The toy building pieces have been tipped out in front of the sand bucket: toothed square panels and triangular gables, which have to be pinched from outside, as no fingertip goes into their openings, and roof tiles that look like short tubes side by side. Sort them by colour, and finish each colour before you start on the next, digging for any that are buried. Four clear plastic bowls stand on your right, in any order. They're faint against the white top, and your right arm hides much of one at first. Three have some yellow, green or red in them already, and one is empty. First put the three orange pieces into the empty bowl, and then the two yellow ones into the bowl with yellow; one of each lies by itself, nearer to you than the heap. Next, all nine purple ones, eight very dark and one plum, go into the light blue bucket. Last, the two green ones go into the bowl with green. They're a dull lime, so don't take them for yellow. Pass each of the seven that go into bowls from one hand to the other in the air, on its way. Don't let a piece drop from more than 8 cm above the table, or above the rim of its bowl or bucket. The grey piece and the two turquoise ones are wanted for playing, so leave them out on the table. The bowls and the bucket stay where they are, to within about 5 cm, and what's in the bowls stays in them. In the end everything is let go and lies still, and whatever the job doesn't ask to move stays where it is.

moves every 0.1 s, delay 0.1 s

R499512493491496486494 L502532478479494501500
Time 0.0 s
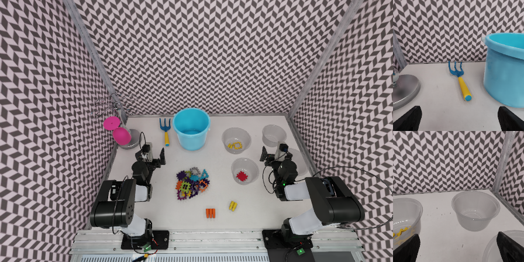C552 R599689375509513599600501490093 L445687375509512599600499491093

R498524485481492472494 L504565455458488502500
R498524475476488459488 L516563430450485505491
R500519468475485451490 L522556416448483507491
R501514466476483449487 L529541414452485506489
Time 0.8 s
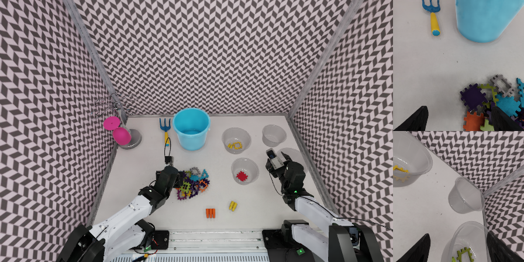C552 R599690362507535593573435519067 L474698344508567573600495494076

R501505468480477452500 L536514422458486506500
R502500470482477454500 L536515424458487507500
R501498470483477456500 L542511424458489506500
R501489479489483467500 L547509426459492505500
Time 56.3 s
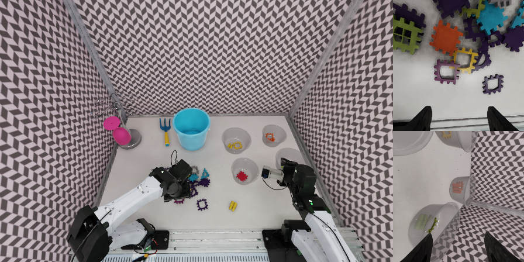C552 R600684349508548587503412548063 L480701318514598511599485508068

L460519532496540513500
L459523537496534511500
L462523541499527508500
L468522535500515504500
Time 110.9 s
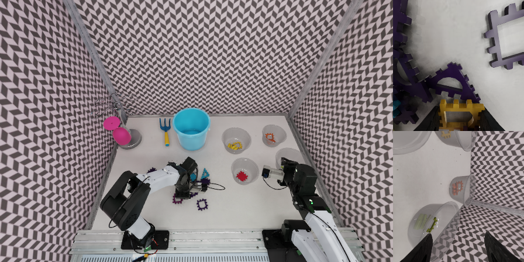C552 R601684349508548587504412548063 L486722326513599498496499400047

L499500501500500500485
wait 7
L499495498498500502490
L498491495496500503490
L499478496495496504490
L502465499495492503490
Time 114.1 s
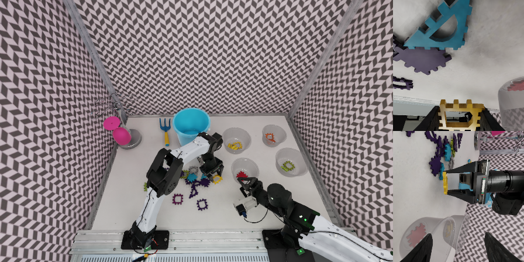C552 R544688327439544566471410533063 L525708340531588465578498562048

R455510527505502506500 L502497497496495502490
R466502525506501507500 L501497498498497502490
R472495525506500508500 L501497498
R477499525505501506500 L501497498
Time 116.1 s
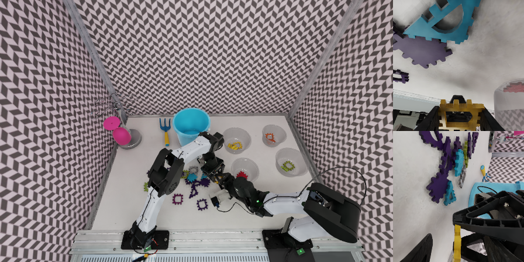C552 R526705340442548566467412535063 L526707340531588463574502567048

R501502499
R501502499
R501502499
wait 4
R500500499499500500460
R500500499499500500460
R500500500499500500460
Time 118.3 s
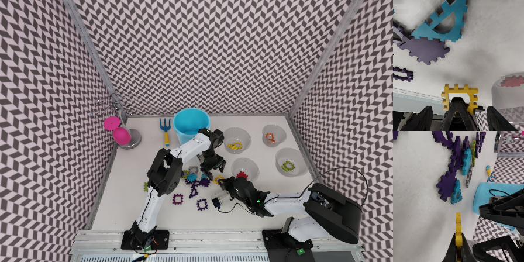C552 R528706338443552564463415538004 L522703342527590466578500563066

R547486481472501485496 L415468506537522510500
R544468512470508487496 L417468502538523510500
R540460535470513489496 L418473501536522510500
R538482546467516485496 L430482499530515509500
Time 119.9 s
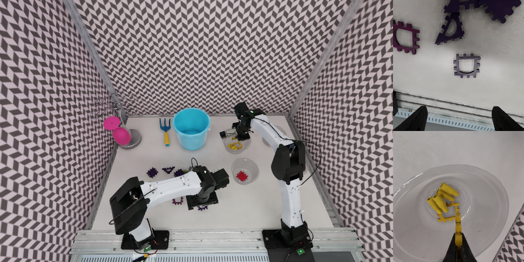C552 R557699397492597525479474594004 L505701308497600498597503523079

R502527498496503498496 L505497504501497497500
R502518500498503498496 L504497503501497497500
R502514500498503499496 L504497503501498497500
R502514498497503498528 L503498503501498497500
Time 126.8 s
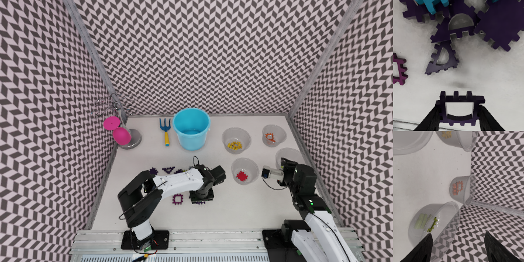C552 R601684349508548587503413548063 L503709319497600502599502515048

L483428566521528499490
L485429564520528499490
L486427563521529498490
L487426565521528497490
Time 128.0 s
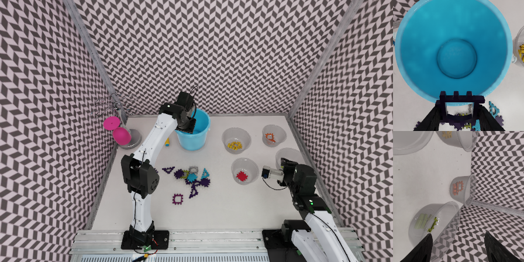C552 R601684349508549587503413549063 L488667393514588545595500469048

L514525551511503495490
L513534526505503496490
L512533515502502497490
L511517511503502497490
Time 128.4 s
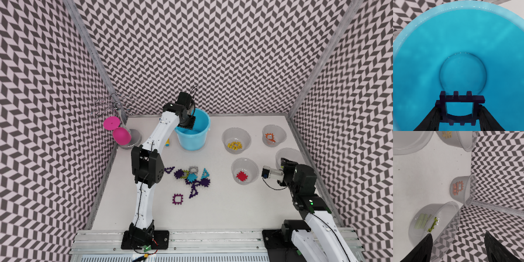C552 R601684349508549587503413549063 L488680406515588546595501468048

L509502510505502497490
L509491510506502496490
L509488508506502496490
L508489506505502497514
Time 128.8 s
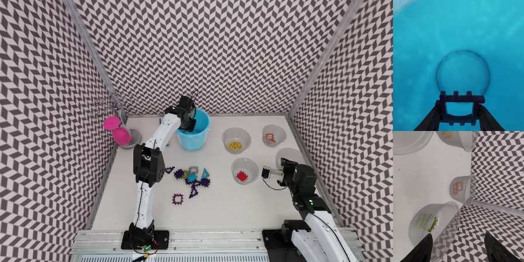C552 R601684349508549587503413549063 L489685406514588544595501468048

L508489506505502497514
L502476493502501498522
L496464480498500499511
L492450459497497499515
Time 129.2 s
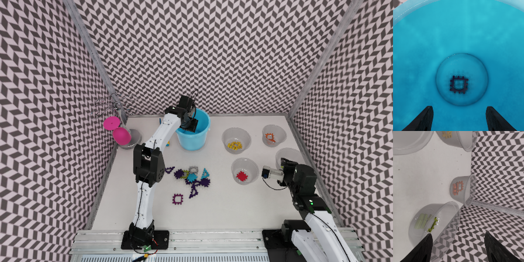C552 R601684349508549587503413549063 L489684407516588545594500467067

L489436443499495498510
L486447422498492497506
L486465410496490497500
L487494404490488499500
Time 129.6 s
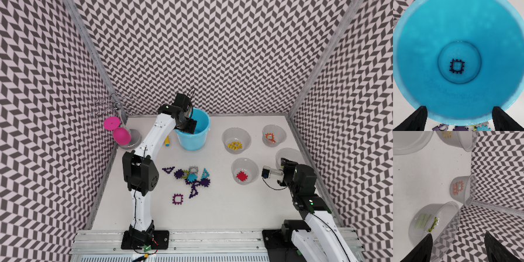C552 R601684349508549587503413549063 L486671391516589543595497470079

L486512407487487501500
L486528412484484502500
L486536414482482503500
L488539417482481503500
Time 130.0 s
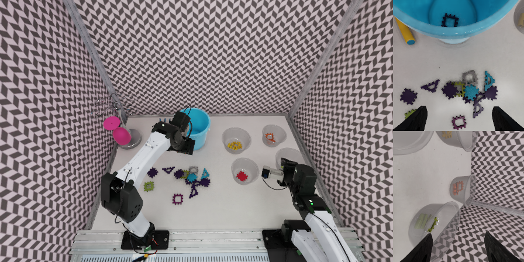C552 R601684349508549587503413549063 L484676360513594530597494478079

L489541418482481504500
L488542419482482504500
L488542420482483504500
L488535431485487505500
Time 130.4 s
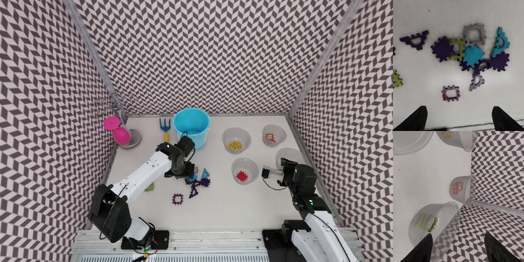C552 R601684349508549587503413549063 L482692334506599511600495491079

L489529442488492505500
L493514466494495503500
L494505482497495502500
L497497494499496500500
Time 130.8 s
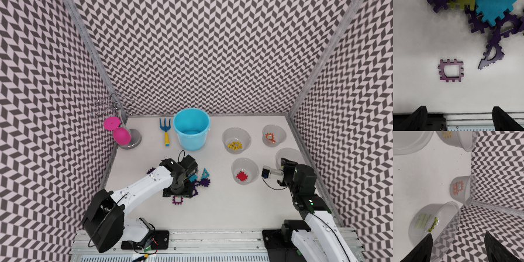C552 R601684349508549587503413549063 L480701318501600499600499496079

L496497495500496501500
L495497495
L495497494
L495497494
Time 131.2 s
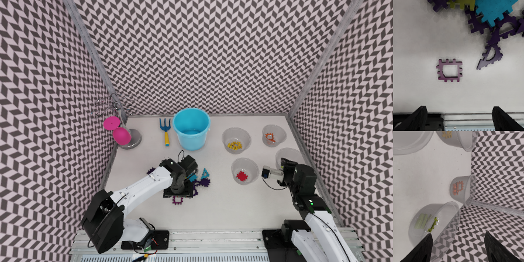C552 R601684349508549587503413549063 L480701318502600500600498499079

L495498495
L495500496
L496500498
L497500499
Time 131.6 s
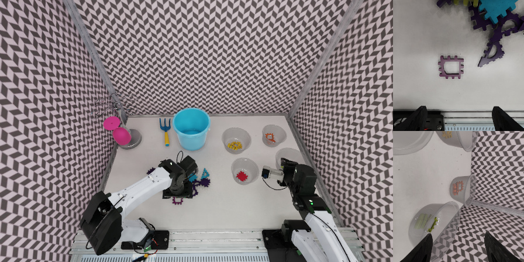C552 R601684349508549587503413549063 L480701317501600499600499500079

hold
hold
hold
hold
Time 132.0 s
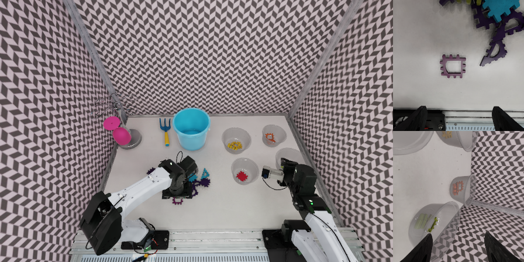C552 R601684349508549587503413549063 L479701316500600499600500500079

hold
L503512511503503497500
L506524521506505494500
L502540524506504494500
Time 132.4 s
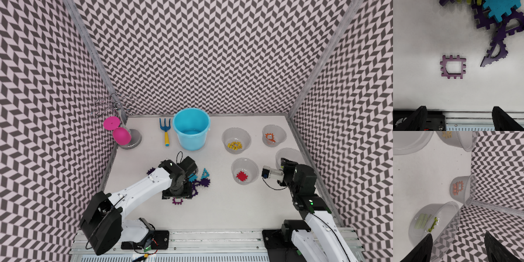C552 R601684349508549587503413549063 L479702317500600500600500500079

L499548525505503495500
L499545517502501498500
L501536511501501498500
L503525506501501498500
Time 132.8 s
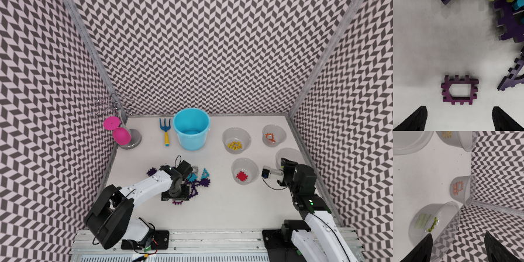C552 R601684349508549587503413549063 L476716319500600500600500499079

L500519503500501499500
L501513503
L502508504
L502504505
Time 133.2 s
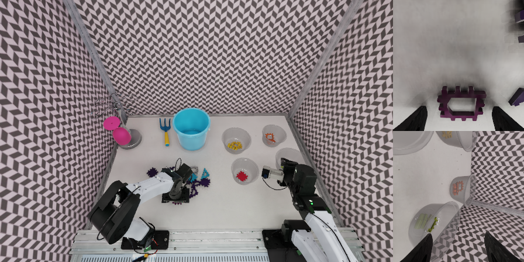C552 R601684349508549587503413549063 L475721318500600499600500499079

L501503504
L501503503
L501503502
L501502501
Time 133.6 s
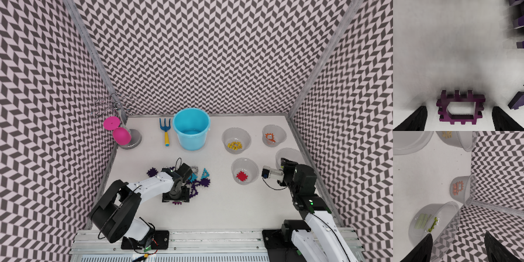C552 R601684349508549587503413549063 L475722319500600500600500499079

hold
hold
hold
L501501500499500500460
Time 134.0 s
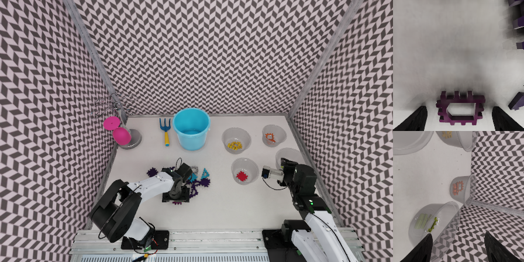C552 R601684349508549587503413549063 L475722319500600500600500498079

L501501500499500500460
L501501500499500500469
L500501498499500500485
L500501498499500500485
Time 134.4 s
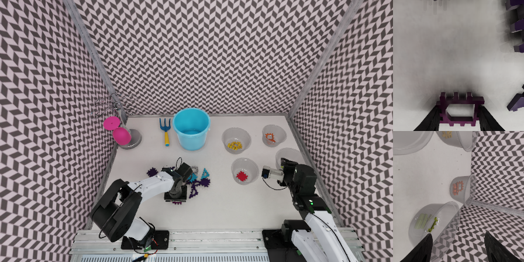C552 R601684349508549587503413549063 L476722320501600500600499498047

L500501498499500500485
L500501498
L500501498
L500501499
L500501498
L500501498
L500501498
L500501498
L500501498
L495492492496500502490
L490483486494500504490
L491466492495503504490
L495449501499505502490
L504435529509510498490
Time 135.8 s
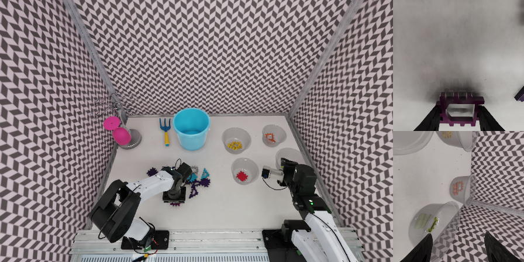C552 R601684349508549587503413549063 L474718318497600496600502497047

L508430548516513497490
L507430558519515497490
L507430560520515497490
L506432559519515498490
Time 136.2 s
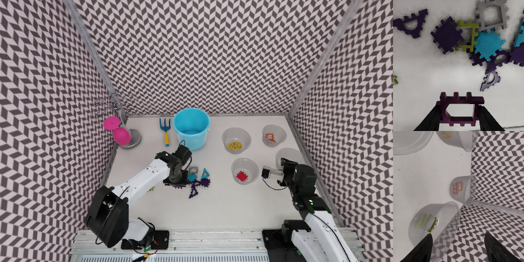C552 R601684349508549587503413549063 L478697334505599513599497487047

L507434558518514498490
L508436560518514498490
L510437563518513498490
L511447568516511498490
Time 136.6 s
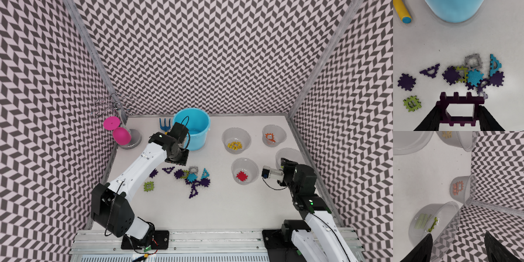C552 R601684349508549587503413549063 L481677355511595530597497475047

L513457571513509498490
L515470576510507498490
L517478579508506498490
L520489581510504497490
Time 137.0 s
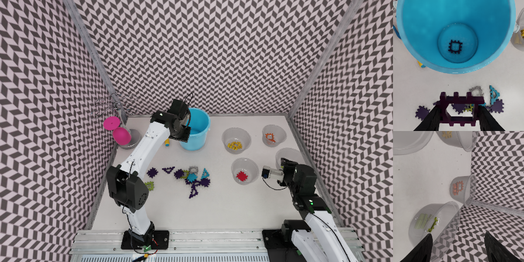C552 R601684349508549587503413549063 L484666381514590542595500469047

L521498579512503496490
L518517560510502496490
L517528547510502495490
L511533526505501497490
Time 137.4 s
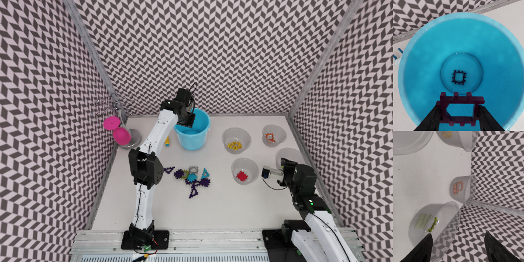C552 R601684349508549587503413549063 L489672404516587547594501467047

L508534514501501498490
L507519510
L506506508503501498490
L506495508504501497490
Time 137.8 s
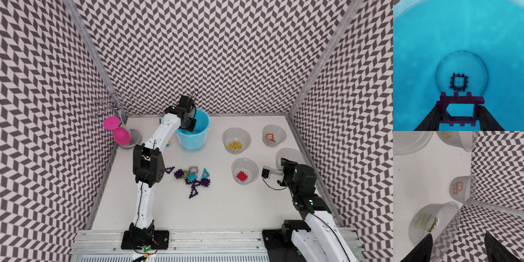C552 R601684349508549587503413549063 L489684406515588545594501467047

L506491507505501497490
L505491505504501497514
L505491505504501497514
L500481490499502500509
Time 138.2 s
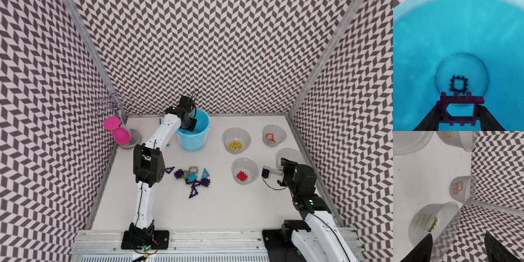C552 R601684349508549587503413549063 L490684408516587546594500467054

L494470476495503502500
L485455460495511506494
L478442448497518508495
L466451434497526512500
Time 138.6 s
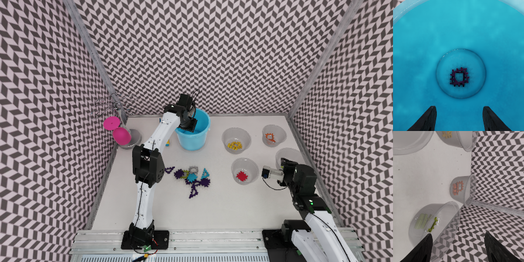C552 R601684349508549587503413549063 L489680403516589542592502461056

L458463426497532515500
L453490422494537518500
L455509425491541520500
L460532437489545520500
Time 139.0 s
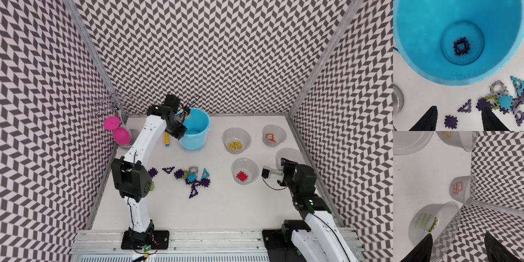C552 R601684349508549587503413549063 L475670382514593534577512437055

L465545447488548519500
L468557455486548517500
L469561461486546515500
L475551465487535511500
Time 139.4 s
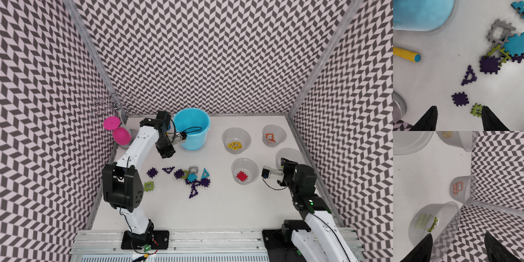C552 R601684349508549587503413549063 L463688364507599512541508409055

L479541468488524508500
L488520481493514505500
L493508490496508503500
L496500496499504502500
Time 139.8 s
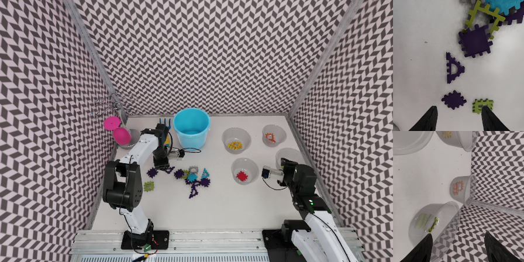C552 R601684349508549587503413549063 L457701356502600500519500402055

L497499495498502502500
L497499493497501502500
L497499492497500502500
L497499492497500502500
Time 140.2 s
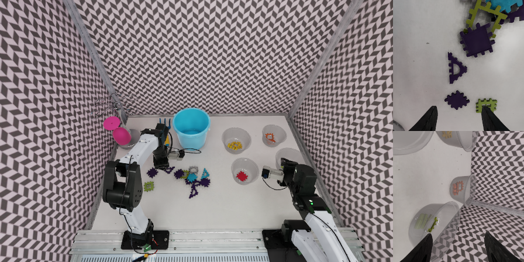C552 R601684349508549587503413549063 L457701357501600501516501401054

L498499493
L499499495
L500499497
hold
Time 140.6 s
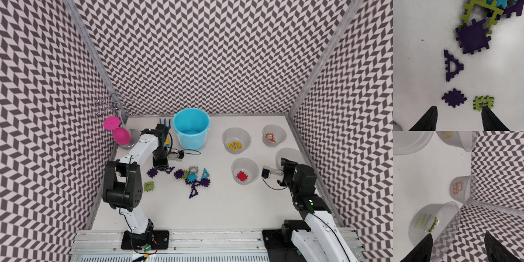C552 R601684349508549587503413549063 L456701355500600499516499401054

hold
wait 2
L504508510503499499500
L507517518506499498500
L510532521506499498500
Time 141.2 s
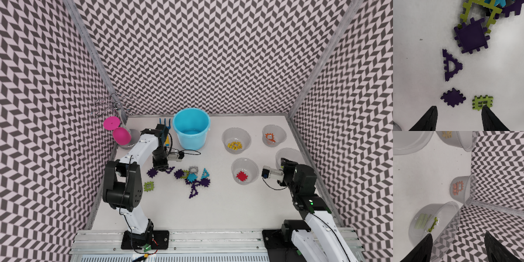C552 R601684349508549587503413549063 L456701356500600500516500401054

L511545520504498498500
L509546510500499499500
L507540503498499500500
L505524502
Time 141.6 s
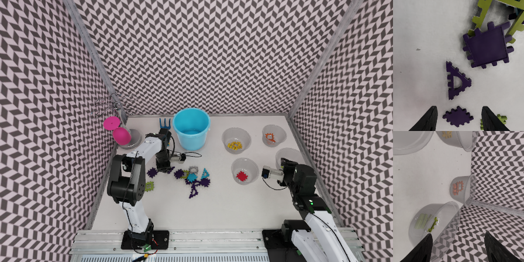C552 R601684349508549587503413549063 L458713358500600499516499401054

L504513503
L503507504
L502506503
L503510504
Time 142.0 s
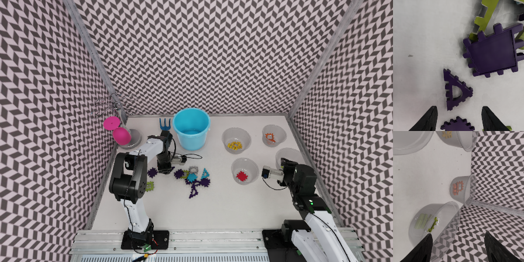C552 R601684349508549587503413549063 L458716358500600499516499401054

L503515505502499499500
L502518502500499499500
L501519498
L502513500
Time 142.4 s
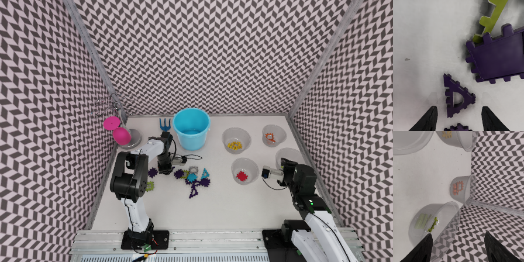C552 R601684349508549587503413549063 L458719359500600500516500401054

L502509500
L502505502
L502504501
L502504500
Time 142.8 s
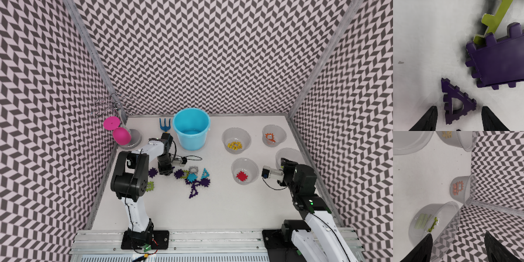C552 R601684349508549587503413549063 L458721359500600500516500401054

L501504500
L501504499
L501503499
L501502499
